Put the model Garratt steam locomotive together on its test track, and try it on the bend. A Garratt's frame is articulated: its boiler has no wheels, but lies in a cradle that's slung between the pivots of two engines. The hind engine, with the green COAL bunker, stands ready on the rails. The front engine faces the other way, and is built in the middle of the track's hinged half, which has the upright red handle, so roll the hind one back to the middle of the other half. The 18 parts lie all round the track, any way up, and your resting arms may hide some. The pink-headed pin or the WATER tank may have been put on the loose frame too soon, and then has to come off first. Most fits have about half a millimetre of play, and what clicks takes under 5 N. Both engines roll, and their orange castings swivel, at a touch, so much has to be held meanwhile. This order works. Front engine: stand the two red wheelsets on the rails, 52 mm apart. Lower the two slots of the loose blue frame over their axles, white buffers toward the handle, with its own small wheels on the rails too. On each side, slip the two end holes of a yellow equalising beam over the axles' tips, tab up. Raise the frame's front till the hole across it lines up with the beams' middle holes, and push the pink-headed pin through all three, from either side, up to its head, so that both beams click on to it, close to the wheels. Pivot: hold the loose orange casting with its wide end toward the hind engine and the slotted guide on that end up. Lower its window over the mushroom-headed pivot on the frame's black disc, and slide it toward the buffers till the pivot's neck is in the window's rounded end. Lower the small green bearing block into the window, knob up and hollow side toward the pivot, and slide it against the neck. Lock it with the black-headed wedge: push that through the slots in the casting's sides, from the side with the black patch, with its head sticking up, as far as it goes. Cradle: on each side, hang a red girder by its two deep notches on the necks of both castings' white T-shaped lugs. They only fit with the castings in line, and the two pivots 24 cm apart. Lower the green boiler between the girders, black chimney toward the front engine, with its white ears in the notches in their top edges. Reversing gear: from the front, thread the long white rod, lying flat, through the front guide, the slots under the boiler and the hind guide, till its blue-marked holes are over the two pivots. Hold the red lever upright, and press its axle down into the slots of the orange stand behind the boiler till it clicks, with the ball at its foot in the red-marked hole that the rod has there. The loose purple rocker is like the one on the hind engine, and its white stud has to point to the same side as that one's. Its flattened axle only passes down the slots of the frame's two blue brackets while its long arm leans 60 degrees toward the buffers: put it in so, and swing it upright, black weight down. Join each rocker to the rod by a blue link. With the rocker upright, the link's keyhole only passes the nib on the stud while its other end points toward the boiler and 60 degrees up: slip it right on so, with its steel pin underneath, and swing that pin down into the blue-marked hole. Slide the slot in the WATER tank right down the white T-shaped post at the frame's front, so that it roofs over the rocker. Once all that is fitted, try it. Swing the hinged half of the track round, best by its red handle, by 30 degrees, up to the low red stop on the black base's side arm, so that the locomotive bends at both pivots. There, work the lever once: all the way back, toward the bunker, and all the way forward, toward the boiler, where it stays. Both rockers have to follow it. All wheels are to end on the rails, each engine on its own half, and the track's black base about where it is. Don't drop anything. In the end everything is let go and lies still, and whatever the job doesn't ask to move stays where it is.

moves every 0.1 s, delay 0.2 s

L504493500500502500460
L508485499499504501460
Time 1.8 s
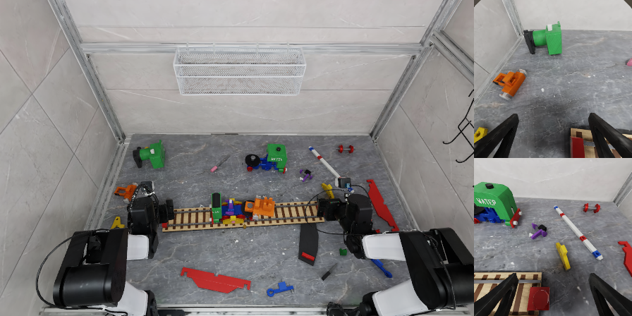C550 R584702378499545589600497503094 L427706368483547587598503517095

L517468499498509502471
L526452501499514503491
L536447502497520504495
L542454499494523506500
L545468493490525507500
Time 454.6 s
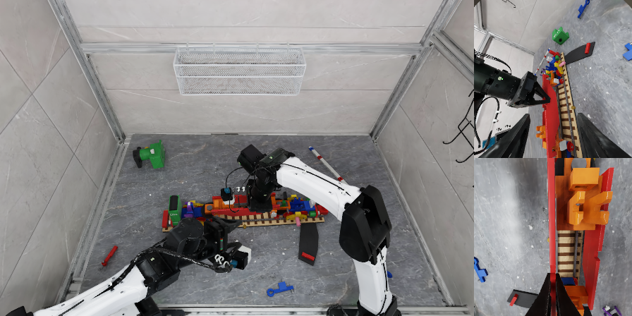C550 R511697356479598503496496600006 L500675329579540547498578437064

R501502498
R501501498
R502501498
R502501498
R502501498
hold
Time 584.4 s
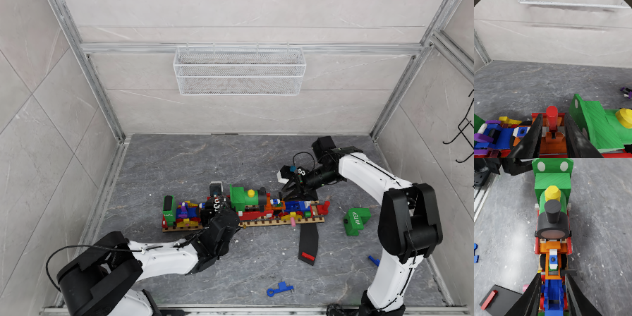C550 R537690366429570498496499600032 L486683360497523597600493505030

L499498500
L500498500
L500498500
L500498500
L500498500
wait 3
L500499496
L500499493
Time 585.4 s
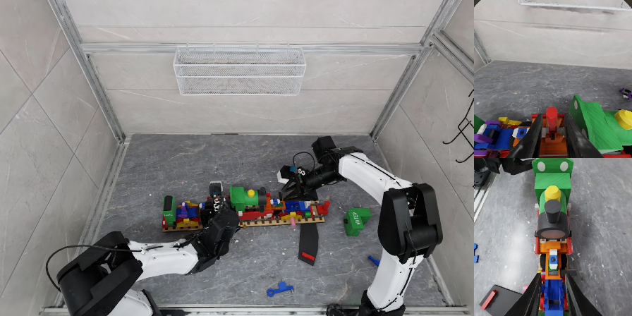C550 R537690366429570498496499600032 L486682360497522598600493505030

L500497488
L501495483
L500493481
L498493482
L497496485
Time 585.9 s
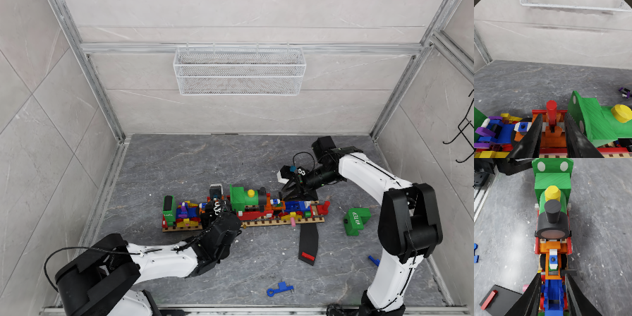C550 R537690366429570498496499600032 L486681356497521598600492505030

L497499488
L496500489498499502500
L496499488498499502500
L497498488
L497498489
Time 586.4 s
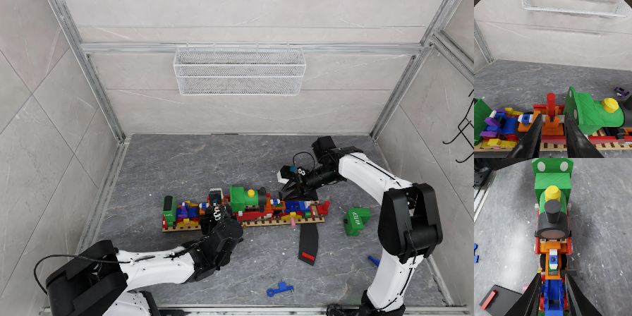C550 R537690366429570498496499600032 L486680352496521598599491506030

L497498491
L497498493
L498499495
L498499497
L498498497
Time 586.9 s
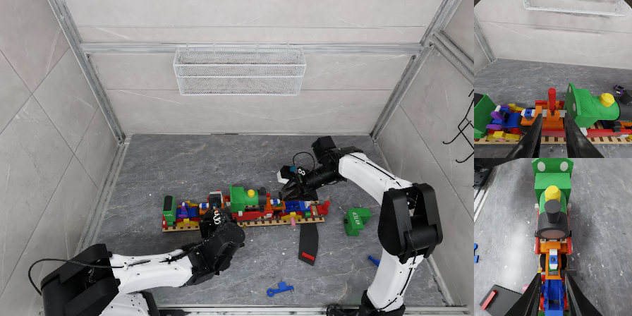C550 R537690366429570498496499600032 L486680350496521598599492506030

L499498497
L499498497
L499498498
L500498499
hold
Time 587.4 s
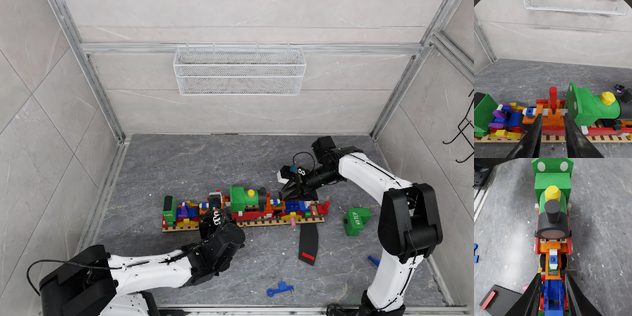C550 R537690366429570498496499600032 L486680349495522597600493506030

hold
L501498500
L501497501
L501497501
L501498501
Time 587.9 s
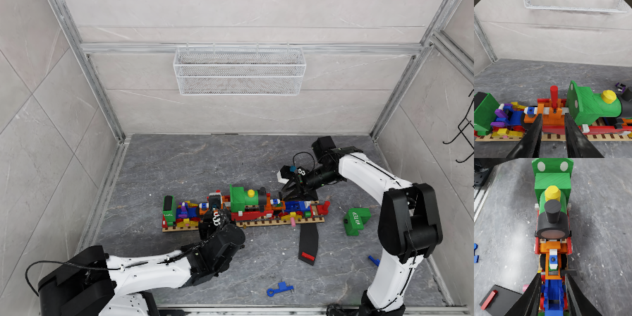C550 R537690366429570498496499600032 L486680349495522597600493506030

L501498501
L501498501
L501498501
L501498501
L501498501
L501498501
L501498501
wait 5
R501499502500503499500
R502498504500506499500
R505498509500513500500
R507497512501518499500
R509493517502523499500
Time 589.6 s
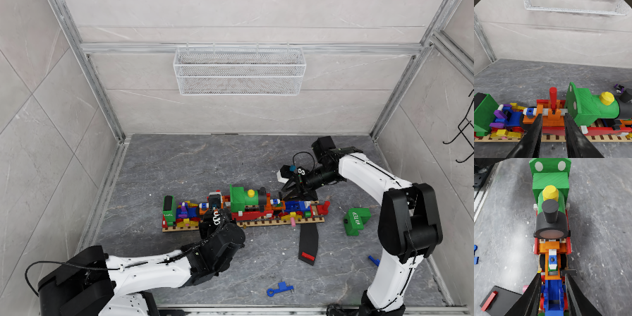C550 R537691366429570499500501600032 L486679349495522597600493506030

R508488522505526499500
R508488525506526499500
R508490525505525499500
R508491527505526499500
R509492527505528499500
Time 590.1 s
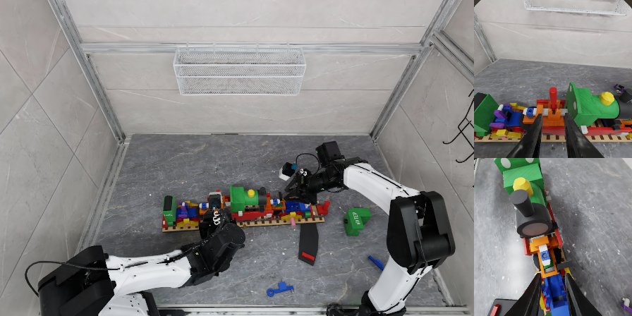C550 R539693370431571516527504596032 L486679349495522597600493506030

R510491527506529499500
R510489529507530499500
R509488531508530499500
R509488531508530499500
R510488531508531499500
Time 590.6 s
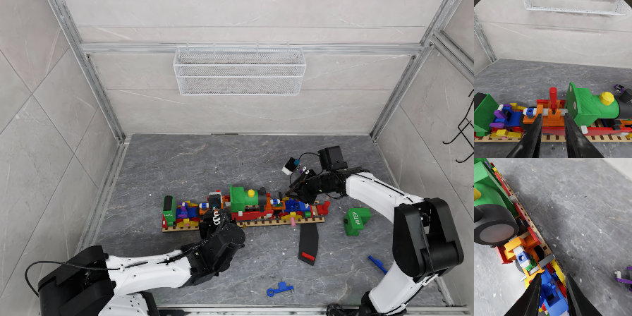C550 R543696377442574535556506582032 L486679349495522597600493506030

R511487531509532500500
R511486531509532500500
R512484532510532500500
R512483531510530500500
R512485529510528500500
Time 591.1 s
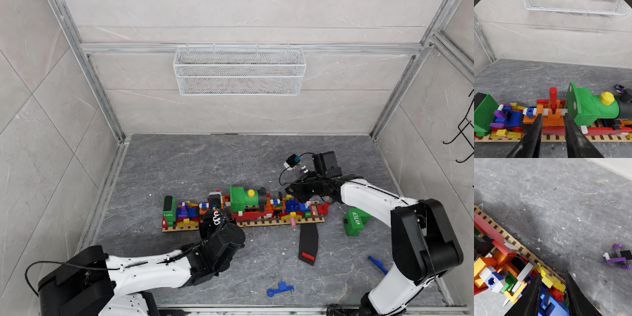C550 R546699384459576550581504559032 L486679349495522597600493506030

R513489528509529500500
R513492528508530499500
R513496529507531499500
R514496530507532499500
R514490533509533500500
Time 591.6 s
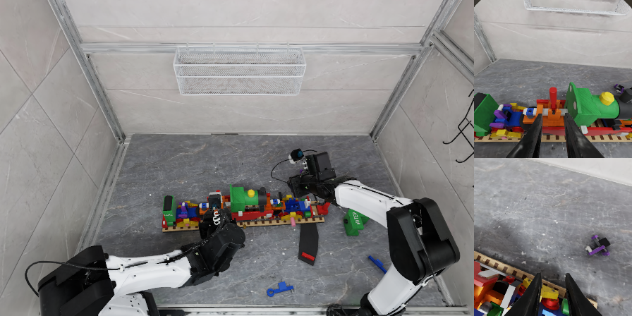C550 R550701389478577560595502532032 L486679349495522597600492506030

R513484535511533500500
R513484535511533500500
R513487532510533500500
R515491529508533499500
R516493525507533499500
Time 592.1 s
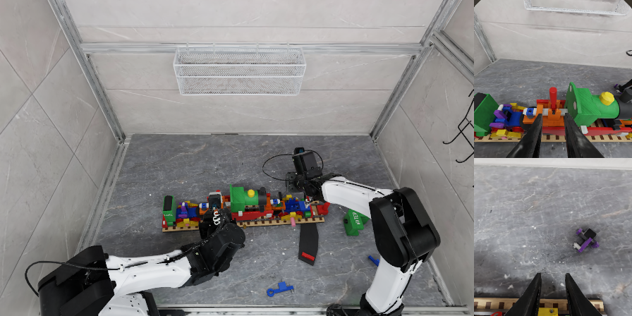C550 R554705397501576565600500498032 L486679349495522597600492506030

R515493523507531498500
R515492520507529498500
R515494519507529497500
R515495518507529497500
R513494514506524497500
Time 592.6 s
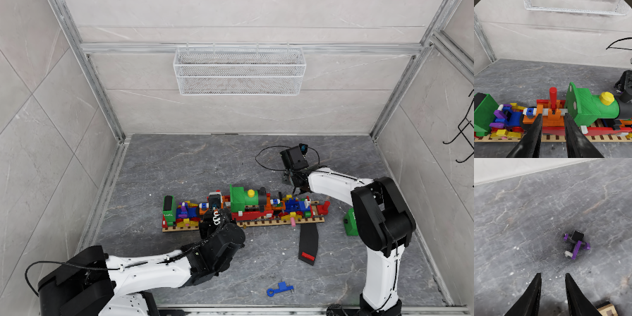C550 R558708403522576561594500466032 L486679349495522597600492506030

R512494511506521496500
R512492509506518496500
R510492511506517496500
R509493511506515496500
R508491509506512495500
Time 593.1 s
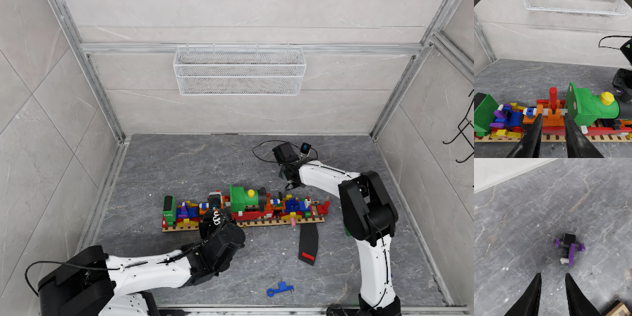C550 R561711407535576554584499446032 L486679349495522597600492506030

R509492508506512495500
R509492509506512495500
R508491510506510495500
R507489508506508495500
R507488506506506495500
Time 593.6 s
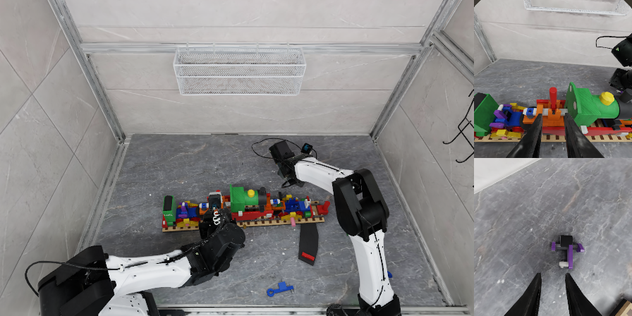C550 R563713408541577550578499437032 L486679349495522597600492506030

R506486507506504495500
R505486508506504495500
R505486508506503495500
R505488507506503495500
R504492504504502496500
